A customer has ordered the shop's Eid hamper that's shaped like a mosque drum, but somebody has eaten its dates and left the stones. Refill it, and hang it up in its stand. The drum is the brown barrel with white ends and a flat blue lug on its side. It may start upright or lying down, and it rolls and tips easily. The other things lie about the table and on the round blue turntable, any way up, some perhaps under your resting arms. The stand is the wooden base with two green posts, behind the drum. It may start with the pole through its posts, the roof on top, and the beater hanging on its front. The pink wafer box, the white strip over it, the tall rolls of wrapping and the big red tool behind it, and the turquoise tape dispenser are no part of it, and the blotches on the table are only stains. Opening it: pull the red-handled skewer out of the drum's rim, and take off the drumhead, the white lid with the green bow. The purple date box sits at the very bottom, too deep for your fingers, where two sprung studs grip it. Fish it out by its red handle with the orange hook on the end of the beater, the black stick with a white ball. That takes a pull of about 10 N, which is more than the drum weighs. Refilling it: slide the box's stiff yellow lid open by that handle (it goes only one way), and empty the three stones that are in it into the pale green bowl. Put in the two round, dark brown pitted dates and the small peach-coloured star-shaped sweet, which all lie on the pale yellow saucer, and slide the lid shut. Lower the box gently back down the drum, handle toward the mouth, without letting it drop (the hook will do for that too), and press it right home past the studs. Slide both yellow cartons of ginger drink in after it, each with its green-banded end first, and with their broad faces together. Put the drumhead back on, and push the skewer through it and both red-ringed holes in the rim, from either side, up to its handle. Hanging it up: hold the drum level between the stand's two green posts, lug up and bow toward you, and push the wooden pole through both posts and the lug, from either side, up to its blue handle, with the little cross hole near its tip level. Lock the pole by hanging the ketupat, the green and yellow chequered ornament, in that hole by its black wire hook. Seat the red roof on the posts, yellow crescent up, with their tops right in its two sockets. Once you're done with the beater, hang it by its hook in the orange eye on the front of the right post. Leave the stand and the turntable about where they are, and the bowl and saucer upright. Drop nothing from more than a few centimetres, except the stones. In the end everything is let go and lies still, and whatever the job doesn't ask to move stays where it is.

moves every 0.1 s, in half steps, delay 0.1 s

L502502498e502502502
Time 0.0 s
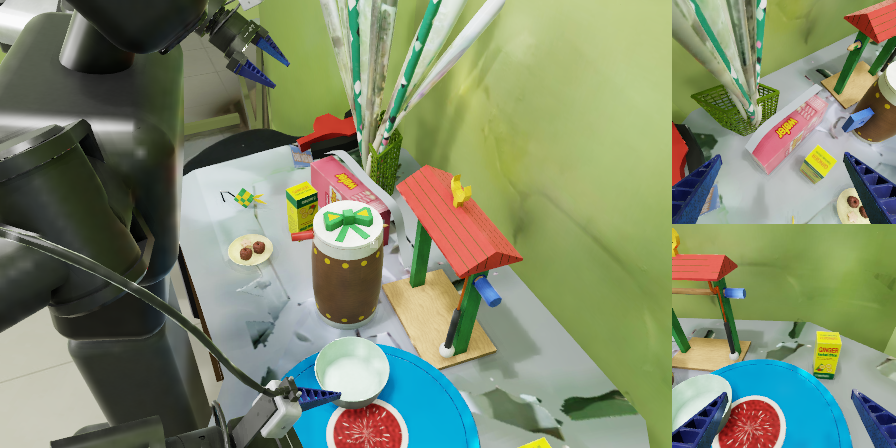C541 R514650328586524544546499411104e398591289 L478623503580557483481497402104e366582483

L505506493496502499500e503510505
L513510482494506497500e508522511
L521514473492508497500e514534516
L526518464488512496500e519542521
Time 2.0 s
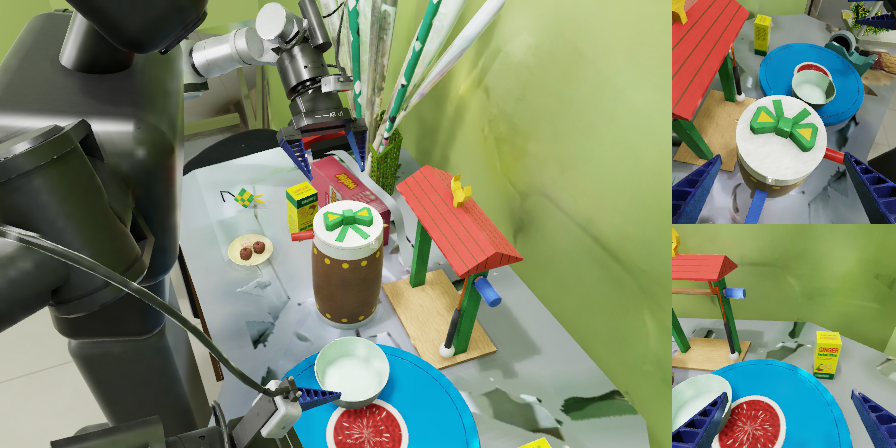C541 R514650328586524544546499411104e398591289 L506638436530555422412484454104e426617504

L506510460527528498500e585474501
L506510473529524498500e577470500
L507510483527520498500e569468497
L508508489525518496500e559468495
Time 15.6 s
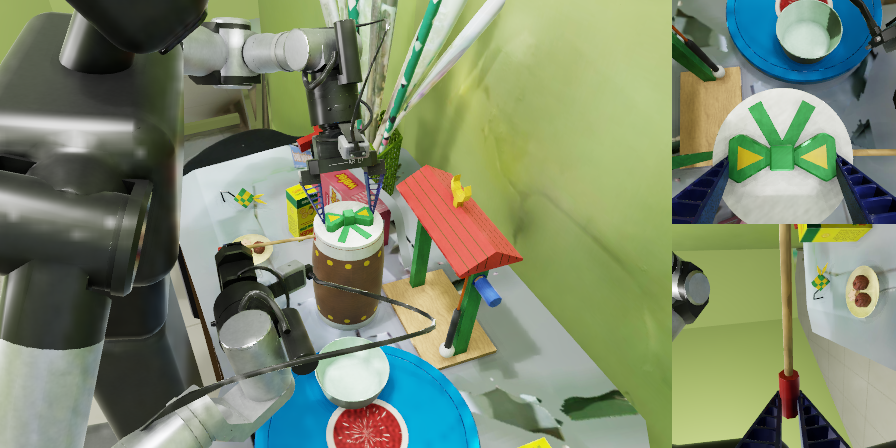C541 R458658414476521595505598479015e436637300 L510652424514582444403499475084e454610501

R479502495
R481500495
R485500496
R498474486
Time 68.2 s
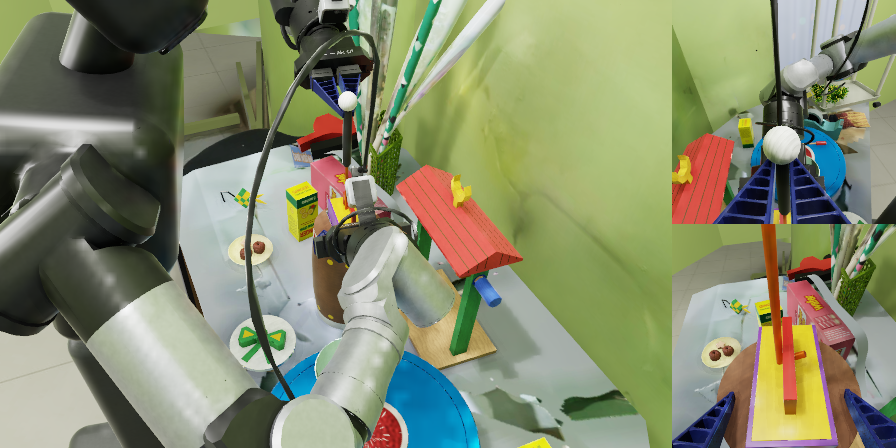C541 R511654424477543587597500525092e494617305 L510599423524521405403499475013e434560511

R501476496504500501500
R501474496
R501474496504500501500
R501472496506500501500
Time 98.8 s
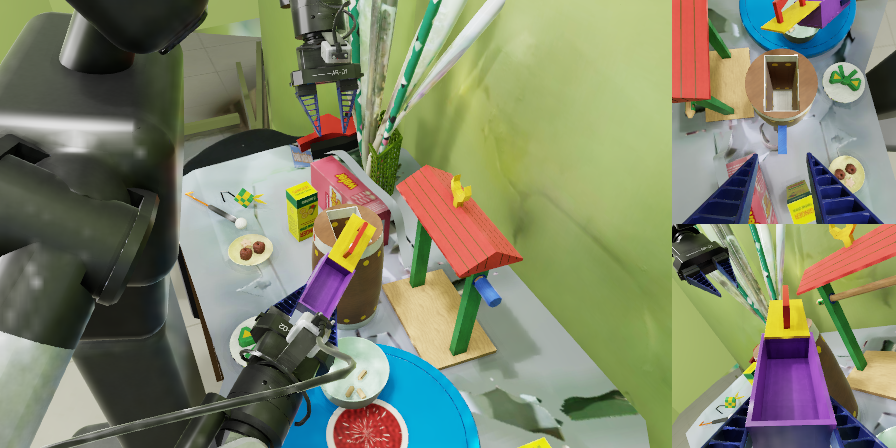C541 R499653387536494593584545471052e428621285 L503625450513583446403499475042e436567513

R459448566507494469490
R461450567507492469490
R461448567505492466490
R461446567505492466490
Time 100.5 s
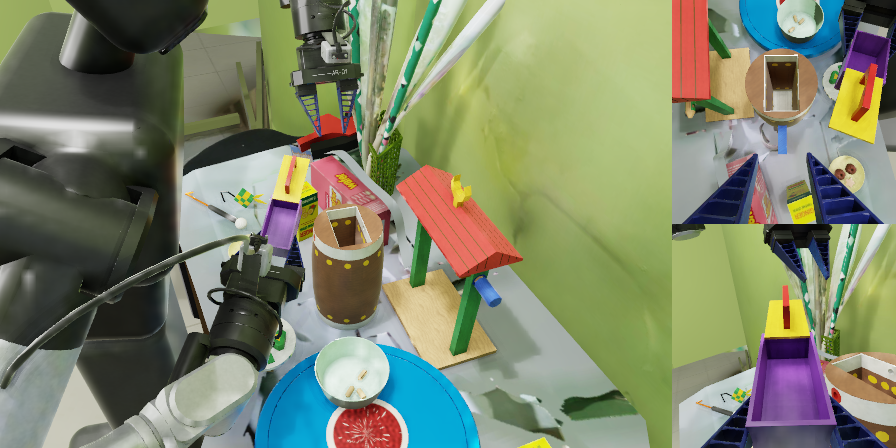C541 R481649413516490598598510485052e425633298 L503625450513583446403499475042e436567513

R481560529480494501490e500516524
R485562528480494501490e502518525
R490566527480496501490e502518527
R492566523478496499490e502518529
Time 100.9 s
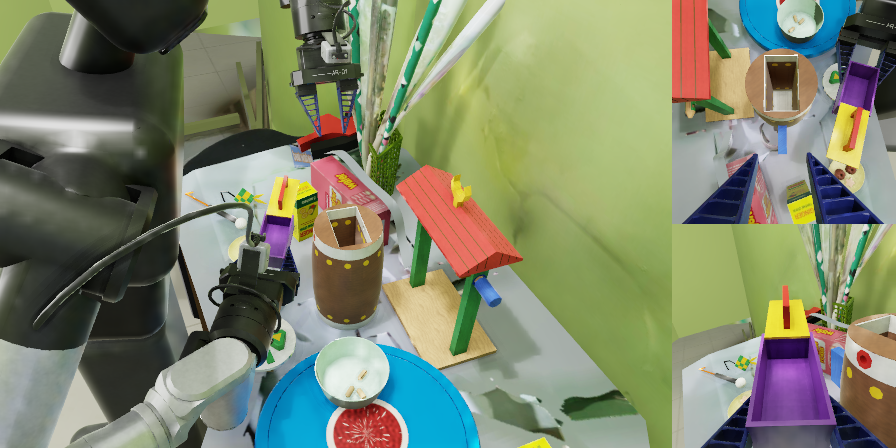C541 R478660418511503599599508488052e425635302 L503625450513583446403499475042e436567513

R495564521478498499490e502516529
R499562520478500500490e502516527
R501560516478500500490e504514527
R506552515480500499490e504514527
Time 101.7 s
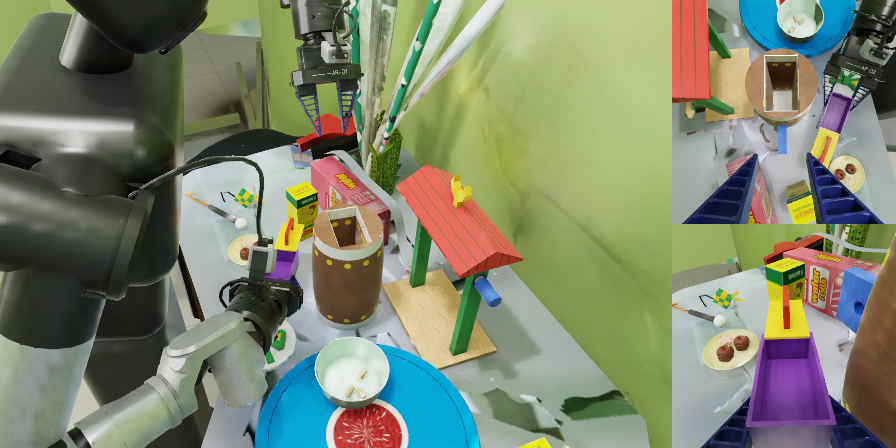C541 R479687425512535593599502486052e425641313 L503625450513583446403499475042e436567513

R509522506490502498490e502506514
R505516505494502499490e502504511
R506510503e501502506
R502504502e502502502
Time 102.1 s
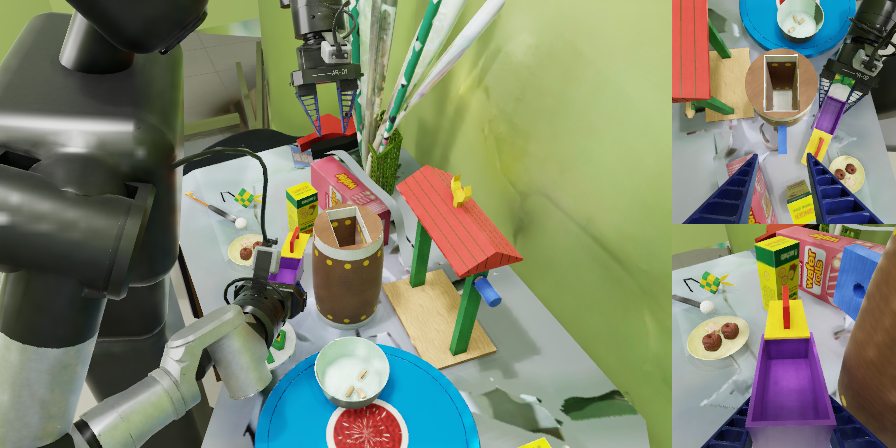C541 R480691426514540590599501484052e426642316 L503625450513583446403499475042e436567513

hold
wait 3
L498508502e496498499
L495528505e488496500
L486554512500496500500e478492500
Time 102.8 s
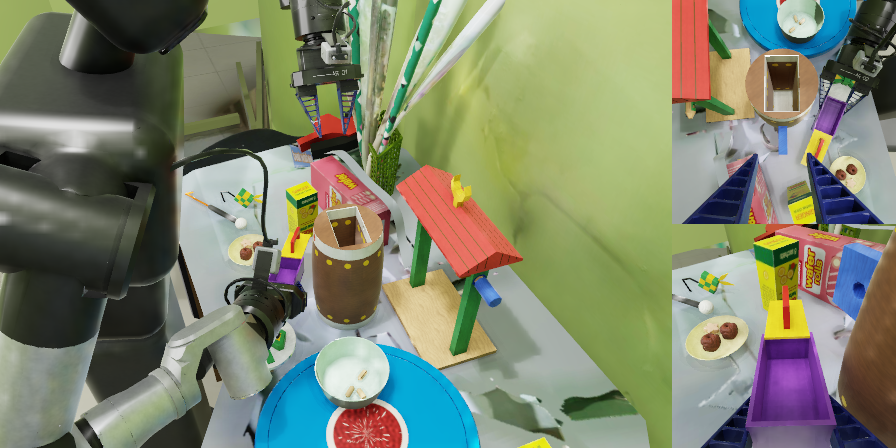C541 R480691426515540590599500484052e426642316 L504626450514583446403499475042e435567513

L473578516498492502500e467488501
L458594522500492502500e462482500
L445600526499490504500e460476498
L434600530500488502500e460472494
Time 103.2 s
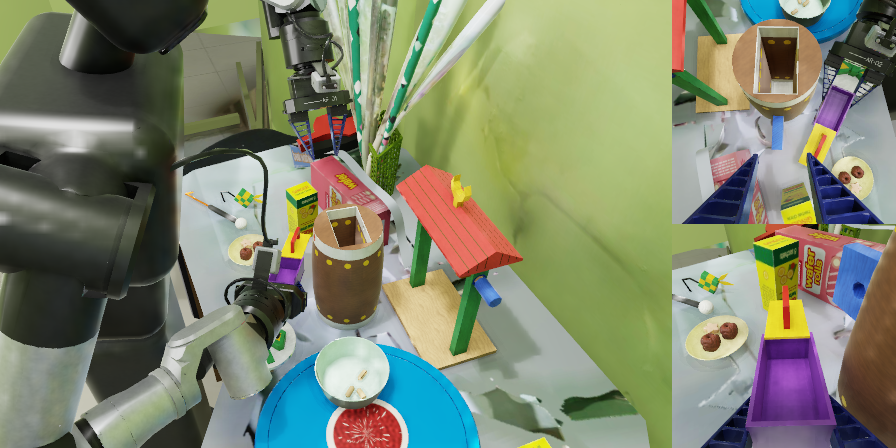C541 R481691426515540590599500484052e426642316 L499642454517582446404501470042e429564513

L426594533502486502500e463468492
L418584533504484503500e469468489
L420570532506486503500e474468488
L429554529506486503500e482472489
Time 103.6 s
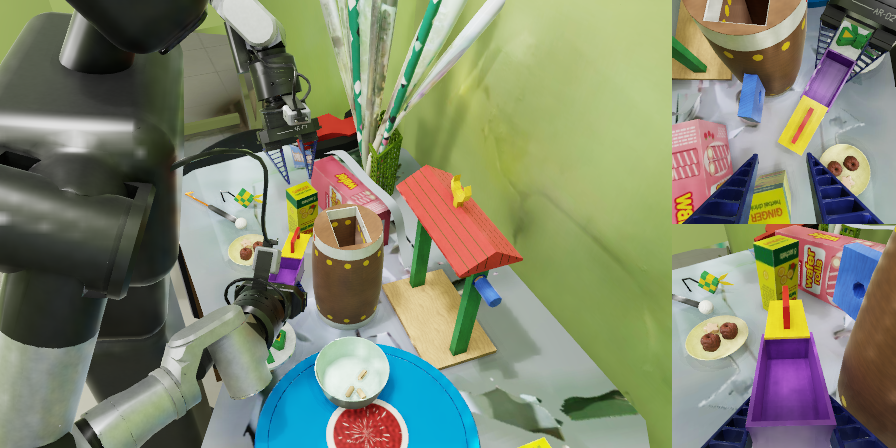C541 R481691426515540590599500484052e426642316 L485660460523583449408502461042e422558511

L444536523506490503500e487476490
L461520514504492503500e493484493
L483508505e496494497
L494502501
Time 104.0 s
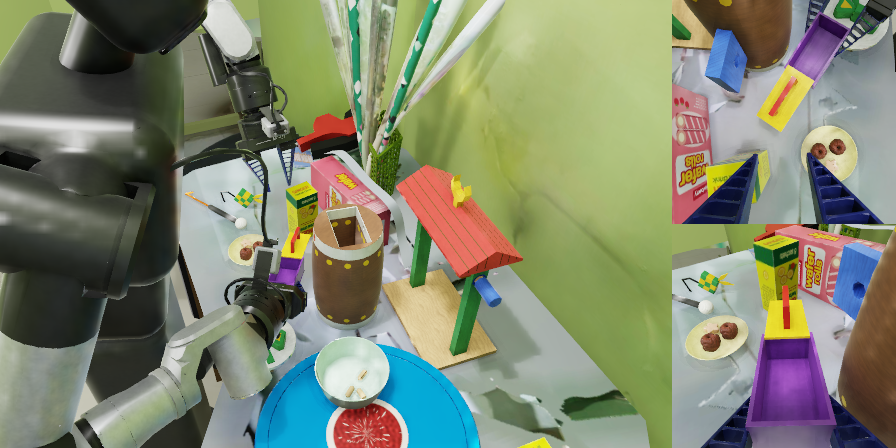C541 R481691426515540590599500484052e426642316 L476666464526585453410503456042e419554509

hold
hold
hold
L498508500e502504502
L492526501496492499500e503516507
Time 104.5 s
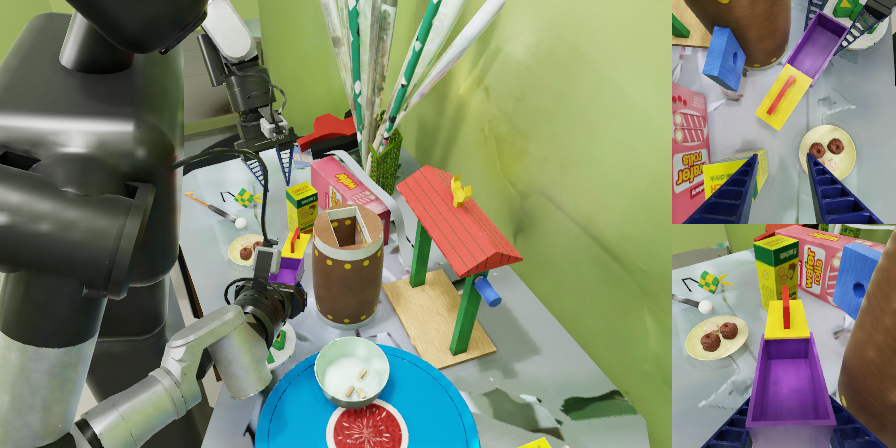C541 R481691426515540590599500484052e426642316 L476667464526585453411503455042e419554509

L482552499492482499500e506532513
L465576503493474503500e505546517
L448588506495470505500e503554517
L431592511499470506500e498558514
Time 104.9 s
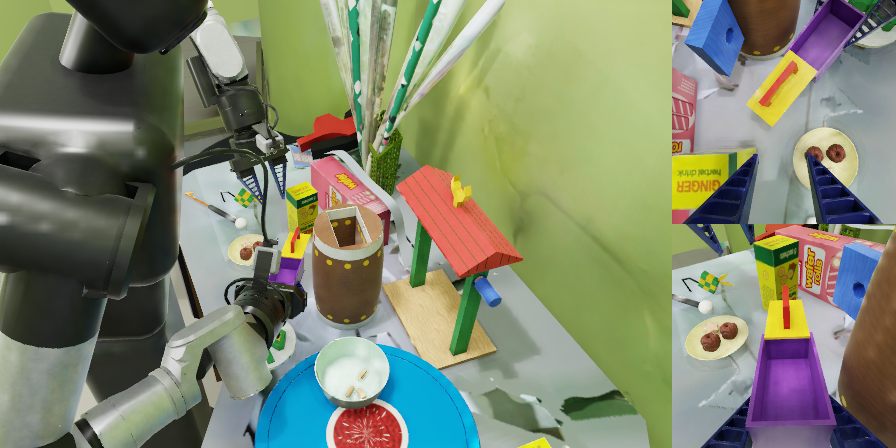C541 R481691426515540590599500484052e426642316 L472678465533583454418502443042e420561512

L417590513503472509500e494556511
L411578512507476509500e489552508
L421560510507482509500e489540504
L446536506503488509500e493524503
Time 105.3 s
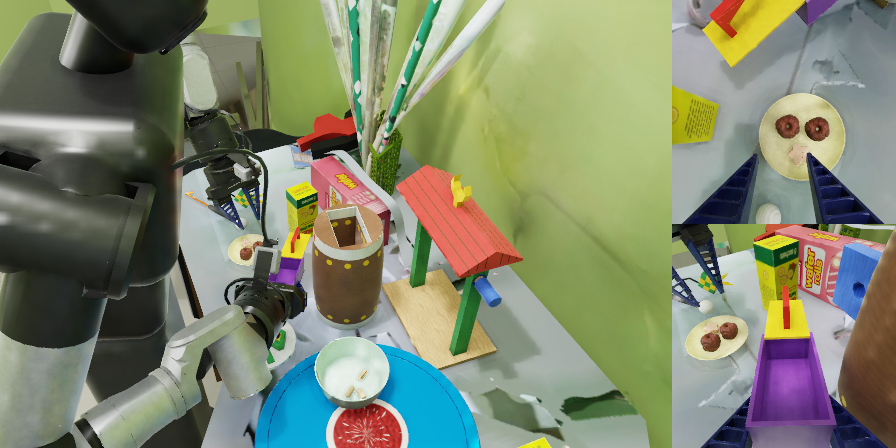C541 R481691426515540590599500484052e426642316 L457695467537585463429501429042e419571514

L477514502501494504500e498510502
L494504501
hold
hold
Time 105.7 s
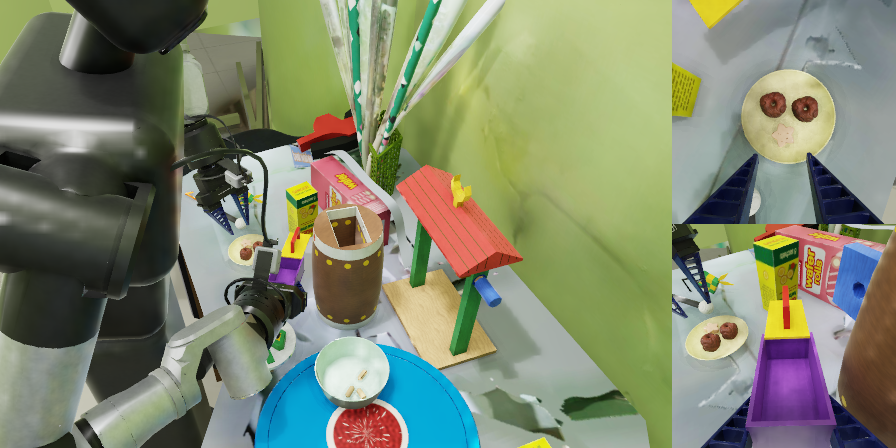C541 R481691426515540590599500484052e426642316 L452698468537587466432500427042e418574514

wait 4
L501510496500502500491
L505520493500502500491
L511524494500500498495
L511524494
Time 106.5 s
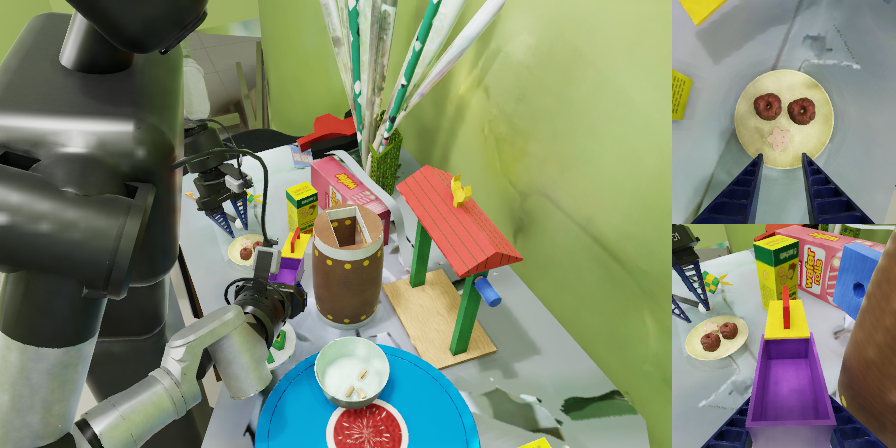C541 R481691426515540590599500484052e426642316 L452700467536587465432499427034e419576515

L509522493
L511520494
L513520496
L513520496
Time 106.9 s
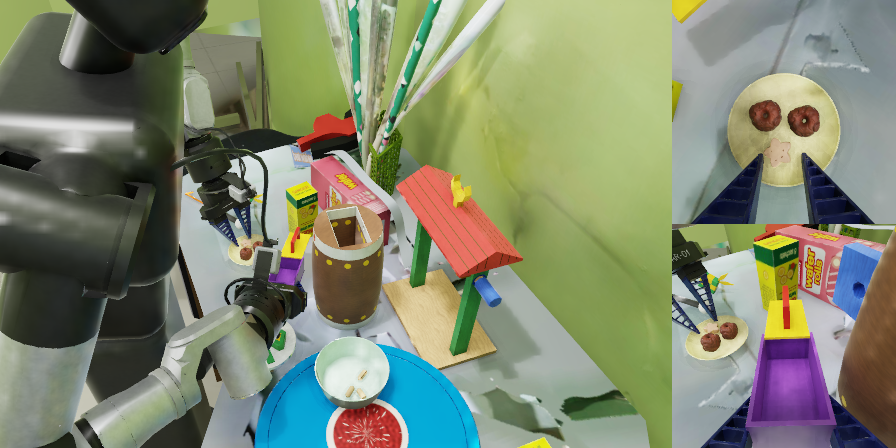C541 R481691426515540590599500484052e426642316 L454705465537586465432500427034e420583515

L509512497502500500479
L504504501502500500479
L498502498500500500488
L498500498498500500492
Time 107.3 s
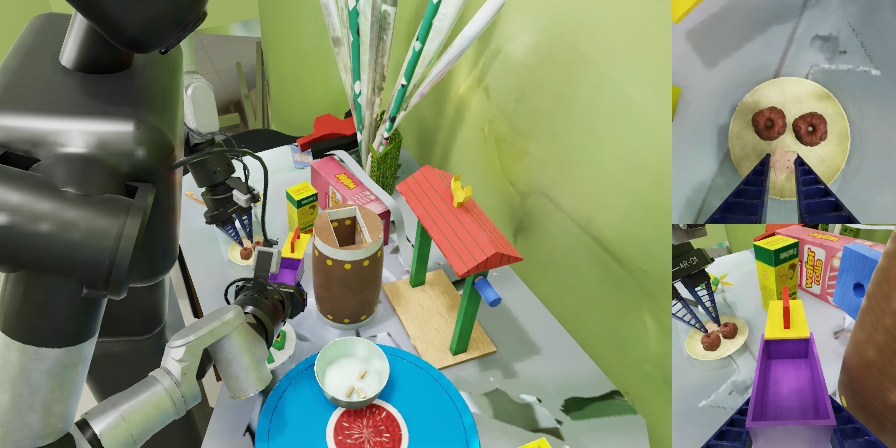C541 R481691426515540590599500484052e426642316 L456707464537587466432501427022e421585515

L498500500498500502492
L498502502500500502492
L500472502
L499440504
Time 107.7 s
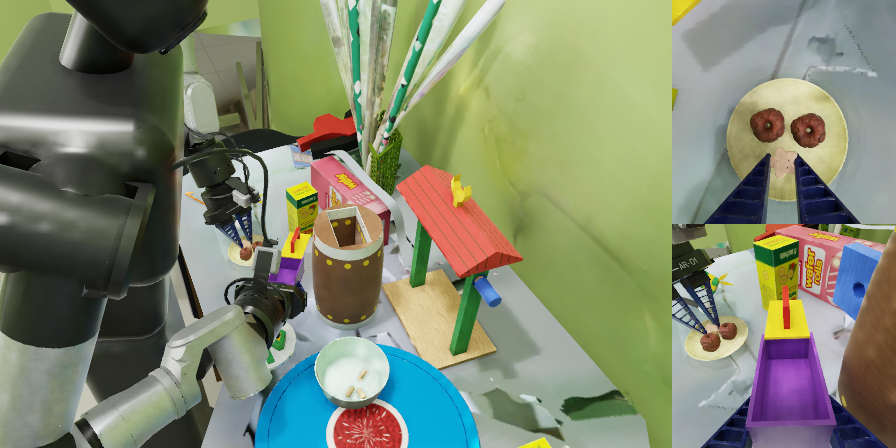C541 R481691426515540590599500484052e426642316 L455706464536587466432499427022e421584515

L515426480495516495490
L526426453487532494490
L534424449485536494490
L536424451485534494490
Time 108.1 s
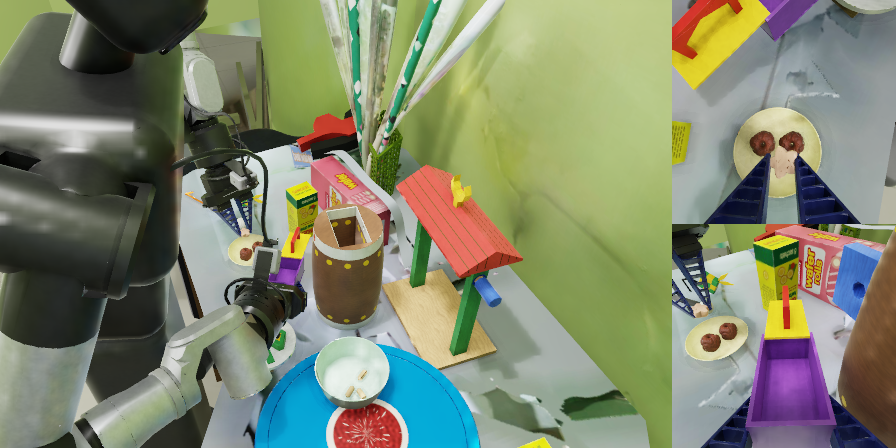C541 R481691426515540590599500484052e426642316 L458692458532584455422497438021e421573514

L524456474491520494490
L511488496500506498490
hold
hold
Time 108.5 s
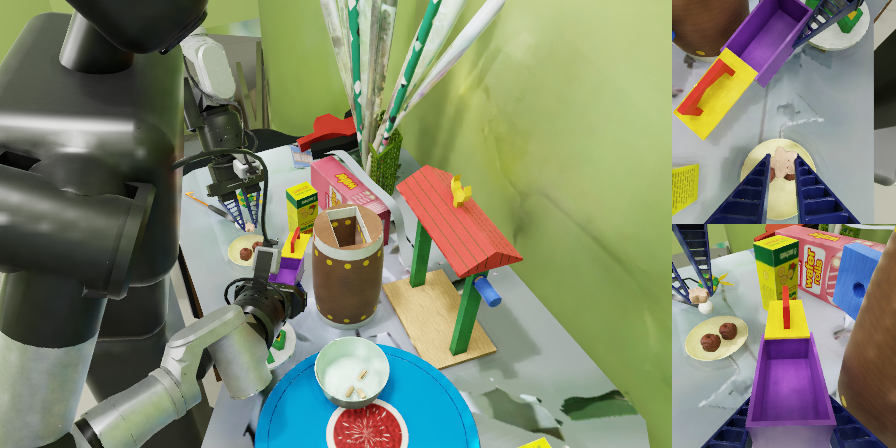C541 R481691426515540590599500484052e426642316 L461685453528580447415495447021e422568514

L504498501
hold
hold
hold
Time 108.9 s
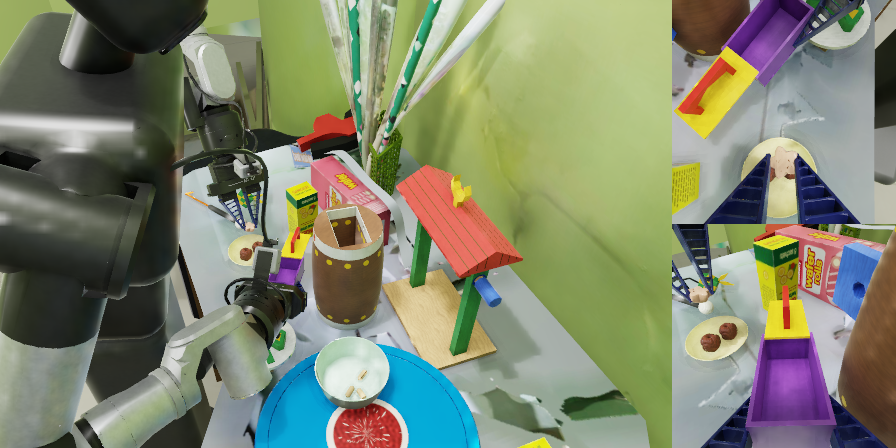C541 R481691426515540590599500484052e426642316 L461685454528580448415495447021e423568514

L505498493498504500490e504504501
L514500476492514497490e516516503
L523500457489528494490e528532504
L530500442483536493490e540544504
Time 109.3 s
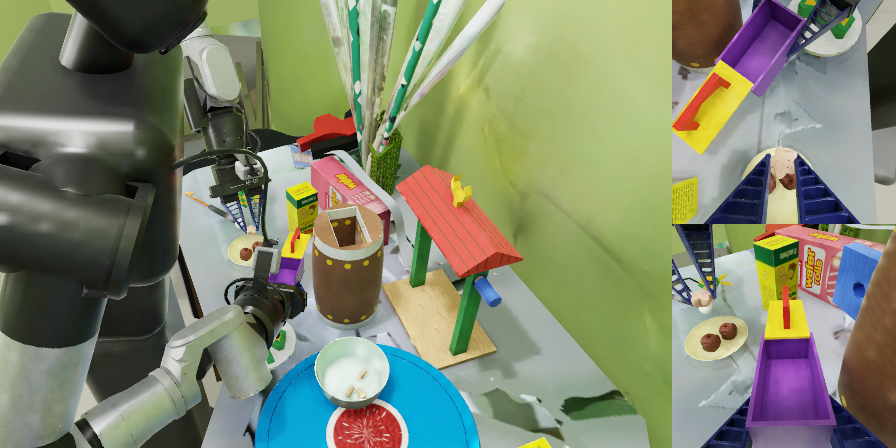C541 R481691426515540590599500484052e426642316 L462684451526579444413495451021e424569514

L535498431481544493490e546558501
L540496427481546493490e549568498
L542492428481546491490e548572493
L543490434481540493490e545574487
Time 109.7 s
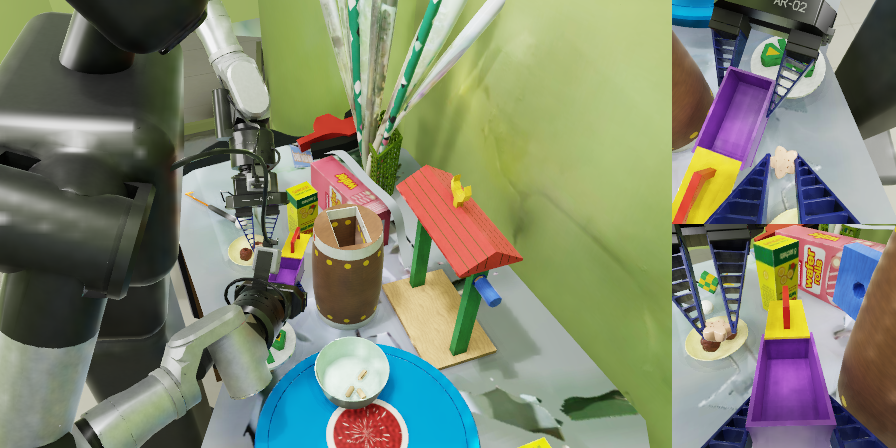C541 R481691426515540590599500484052e426642316 L469684434506568427401494486021e435582514

L543490444485534494490e537572484
L543490456489528492490e529566480
L540488468491520494490e521556481
L531492481494514497490e515542484
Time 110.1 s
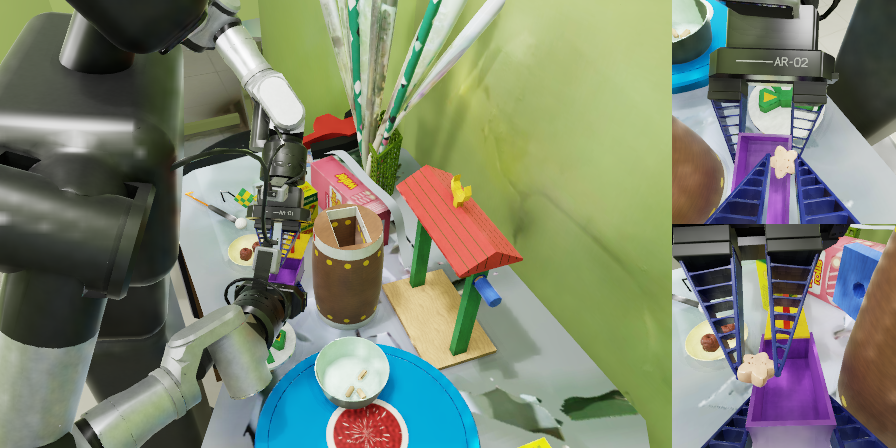C541 R481691426515540590599500484052e426642316 L476681423490559420401498511021e442596511

L520496491496506497490e507526491
L511498498e503508496
hold
hold
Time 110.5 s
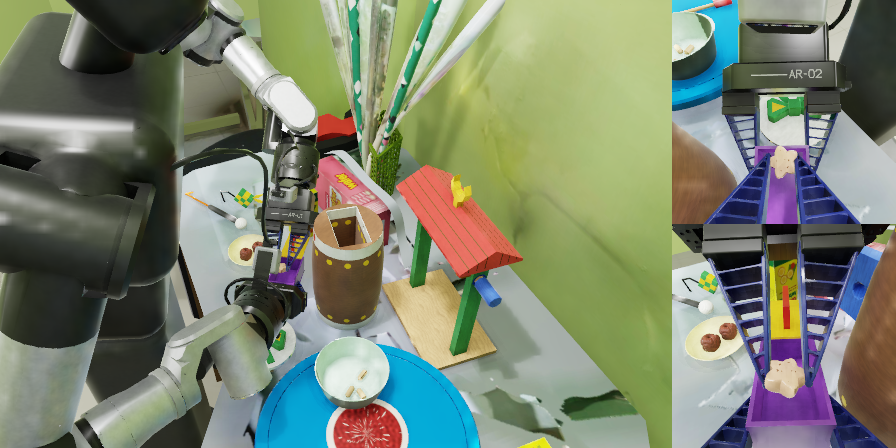C541 R481691426515540590599500484052e426642316 L479680421487557419401500515021e444601509

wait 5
L500510500
L500518498
L498524498
L498526500502500502490
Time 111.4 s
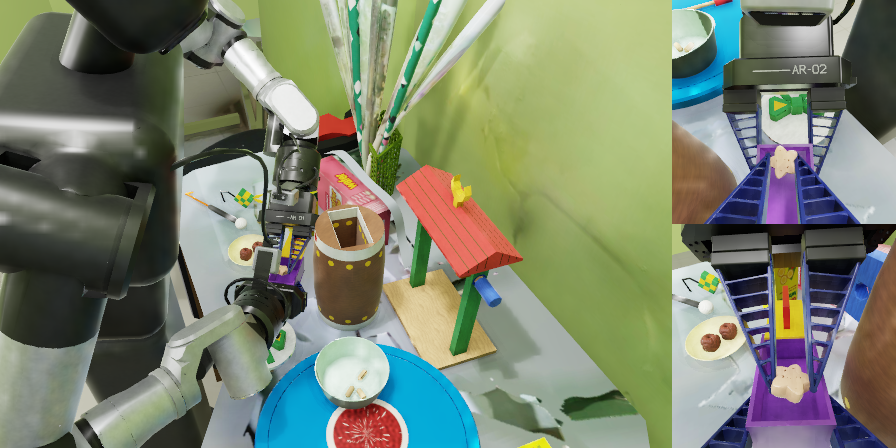C541 R481691426515540590599500484052e426642316 L480682420487557419401500516021e444603508

L498526500
L498526500
L498516502500500500514
L498508502502500500511
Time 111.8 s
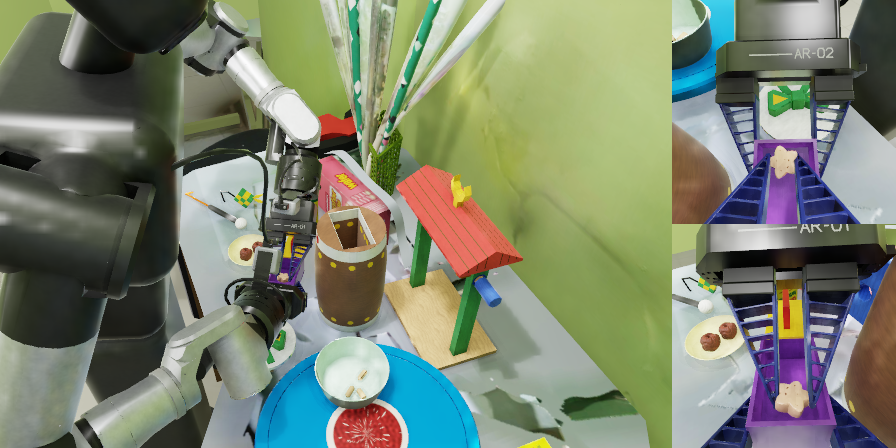C541 R481692426515540590599500484052e426642316 L480687420487558419401499516023e445606507

R500496502 L500504502502500500507
R499494504 L501504504
R499494504 L501504504
R499494504 L501504504
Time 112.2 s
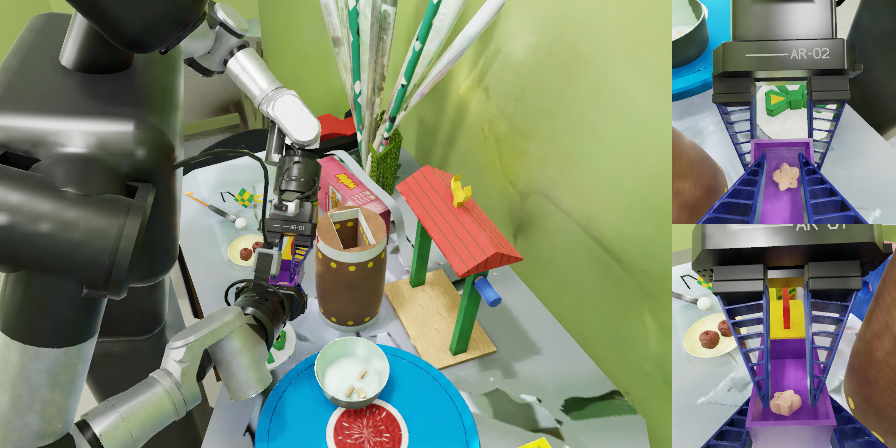C541 R481692425515541590599500484052e426642316 L479687420486558419401499516029e445606507

R499494504 L501486504
R499494504 L501468504
L502458502
R500502498 L502458500
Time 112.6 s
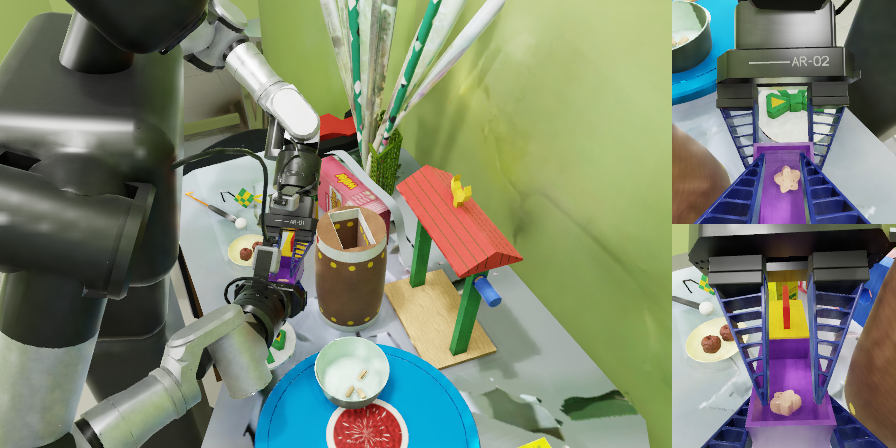C541 R480691426515540591599501484052e426643316 L479683420486558420401499516031e445602508

L492446523513510494506
L480434547524520488506
L477426553529524484500
L477428553529524486500
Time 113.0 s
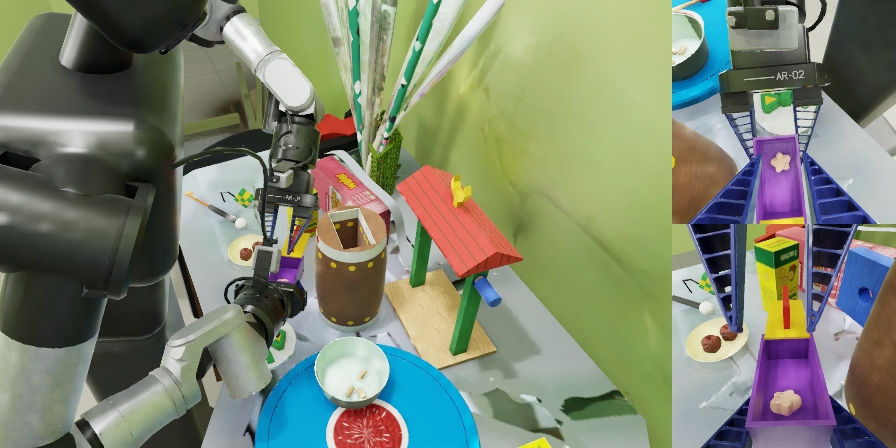C541 R480691426514540590599500484052e426643316 L477671427483568428403502524037e444591511

L487456530516516490500
L497488508505504497500
hold
hold
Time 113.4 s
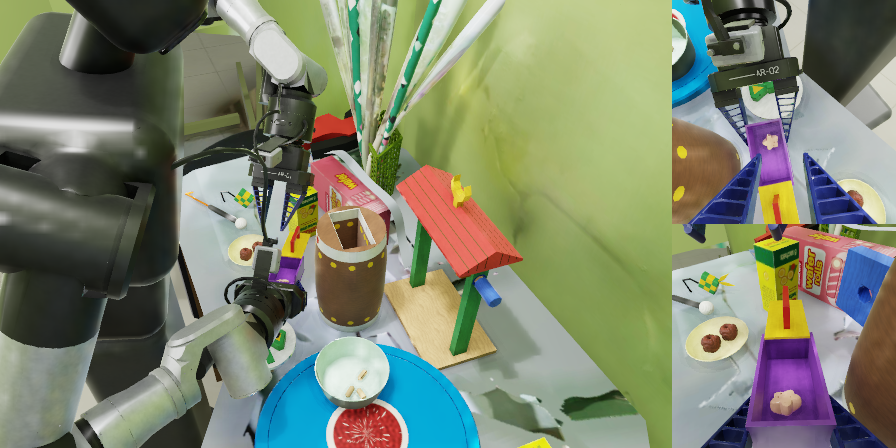C541 R480691426515540590599500484052e426643316 L475664431481575437406504533037e442581513

L497508508502502498500e498500500
L491526521509504497500e498500500
L484550540517508495500e498502502
L475568555523512494500e498504502
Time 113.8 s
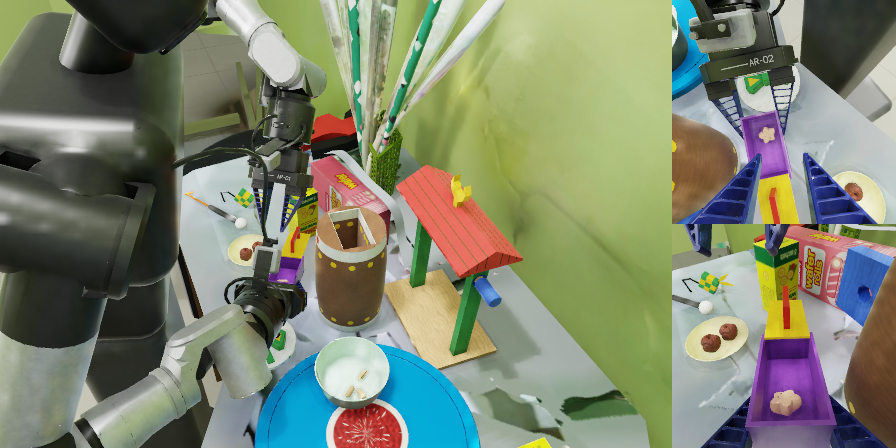C541 R480691426515540590599500484052e426642316 L474668435481578441407504535037e442582513

L470576564526516492500e496506501
L466578572528520490500e496508501
L466574574528522490500e496508501
L465566567526522492500e496508501
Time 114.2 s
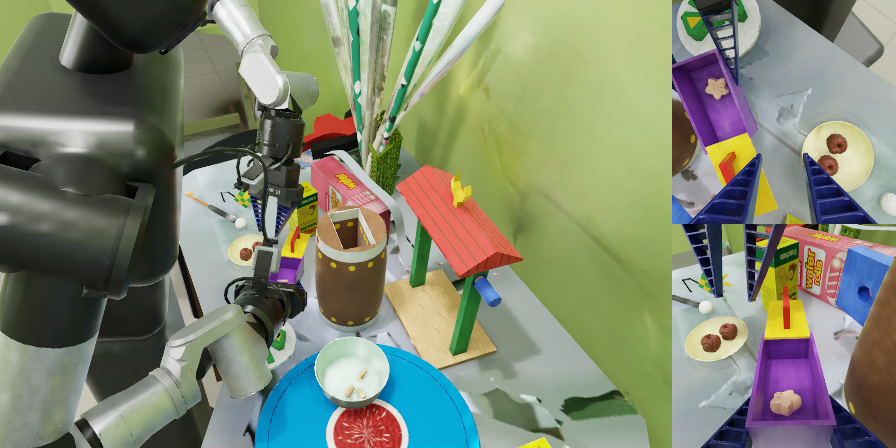C541 R480691426515540590599500484052e426642316 L470684449482590461412503548037e441583513

L468558560522520491500e496506501
L472546550517518493500e496504501
L478532537513516496500e496504501
L489518520507510497500e498502500
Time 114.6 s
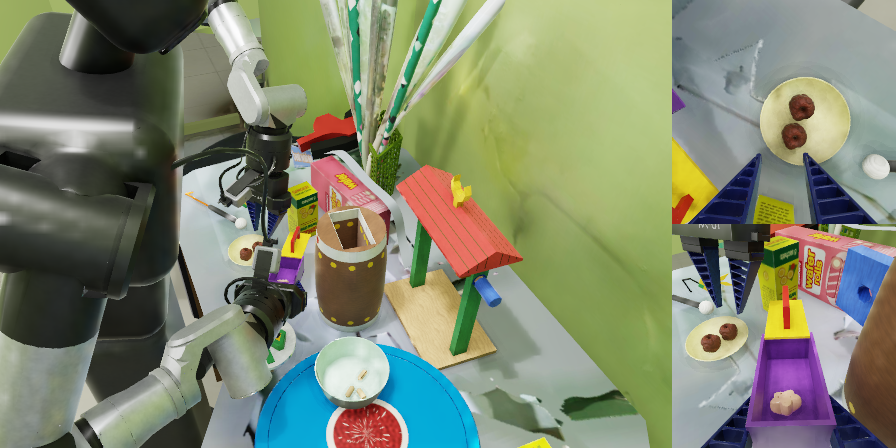C541 R480691426515540590599500484052e426642316 L465695462483596477420501561037e441584513

L491508507e498500500
L495502503
hold
hold
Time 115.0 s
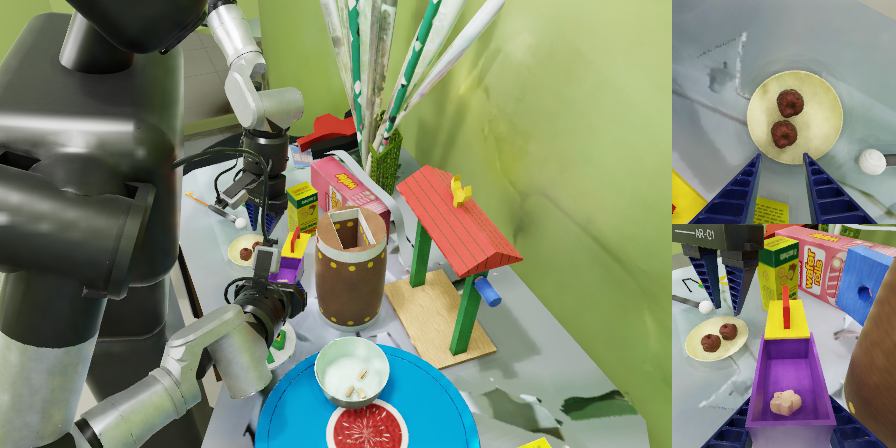C541 R480691426515540590599500484052e426642316 L463697463484597480422500563037e441584513

hold
L496510499
L494520497
L491526494
L493526495
L493526495
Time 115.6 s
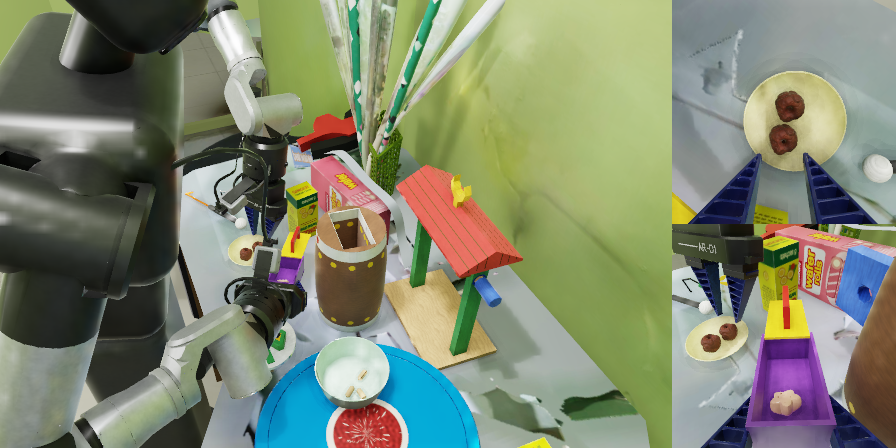C541 R480691426515540590599500484052e426642316 L463700463484597480422500563037e441587513

L493524495
L491524494
L493524495
L494516497502498500480
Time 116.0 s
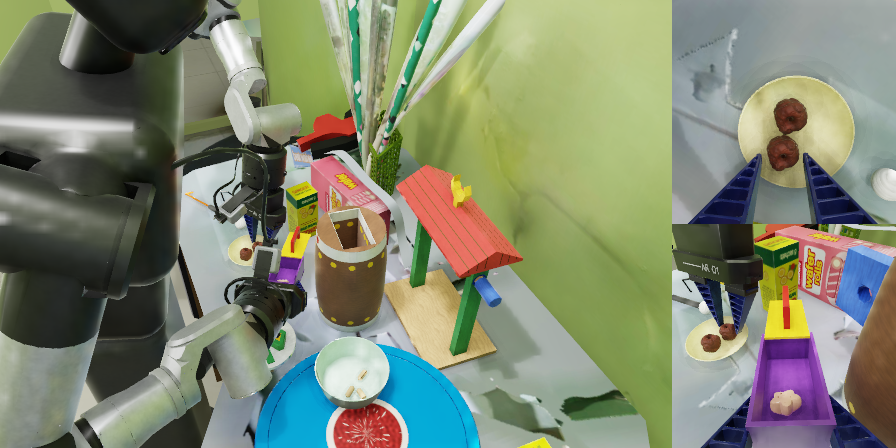C541 R480691426515540590599500484052e426642316 L462705462484597480422500563037e442590512

L496506499502498500480
L494502497500500502489
L496500497
hold
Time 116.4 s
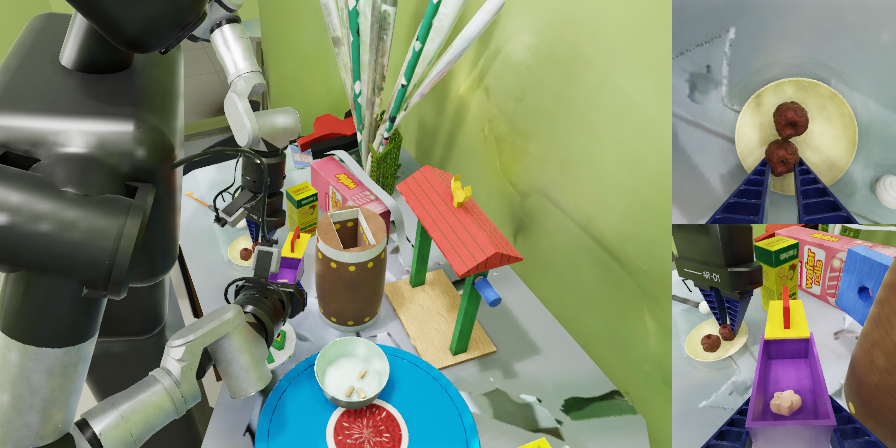C541 R480691426515540590599500484052e426642316 L462706462484597480422500562020e443591512

hold
L498472500500500500507
L498442500
L520422477
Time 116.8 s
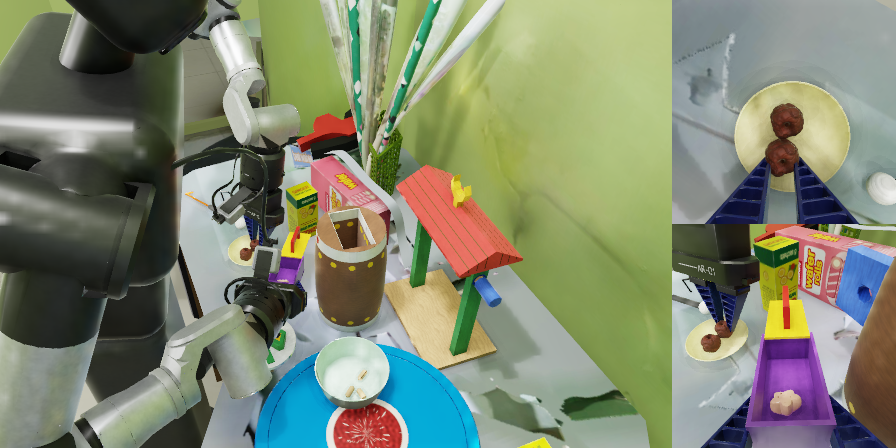C541 R480691426515540590599500484052e426642316 L461703462483597480422499562020e443589512

L537418455
L547416447
L545418446
L545418444
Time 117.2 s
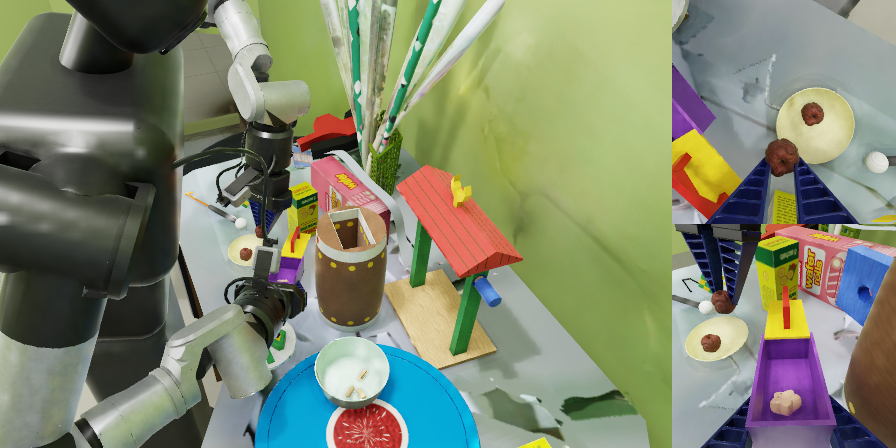C541 R480691426515540590599500484052e426642316 L467686454483597480421499562020e446583512

L545418446
L529452470
L512486490
hold
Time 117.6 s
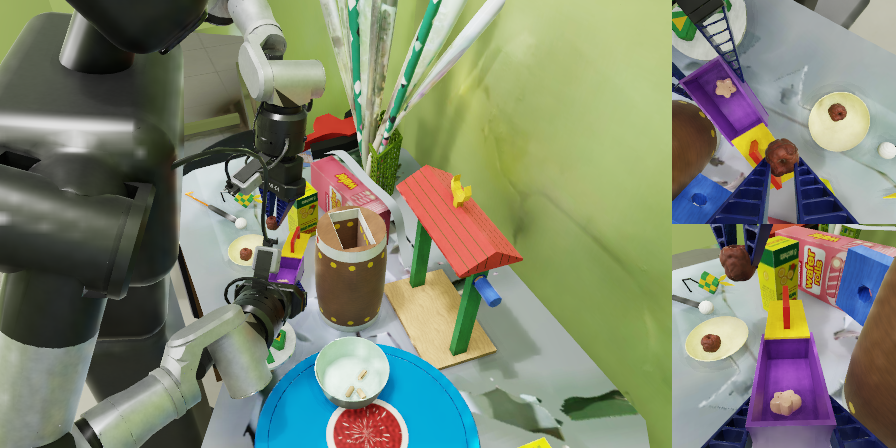C541 R480691426515540590599500484052e426642316 L474674446484597480422500562020e452581509

hold
L505512481491484505500e496514501
L525540447472444512500e485544504
L547560437459412518500e470564507
L542552462467424517500e471554505
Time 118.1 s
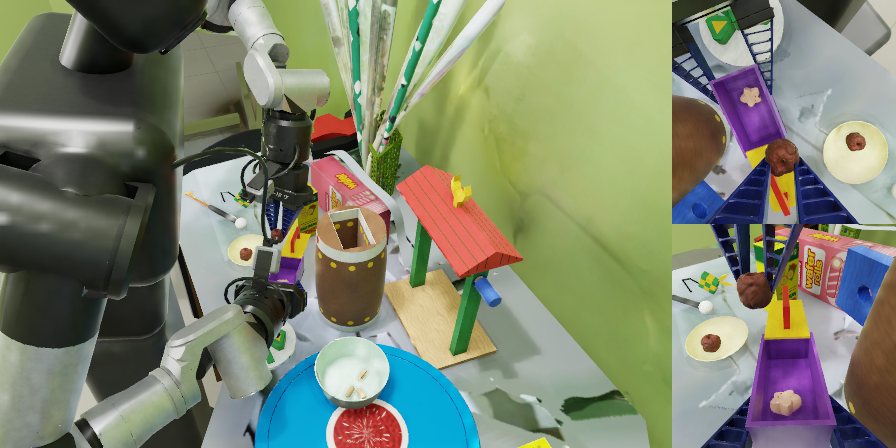C541 R480691426515540590599500484052e426642316 L476677440485594468412502547020e451584510

L520528491487464508500e486526502
L504508499498492502500
hold
hold
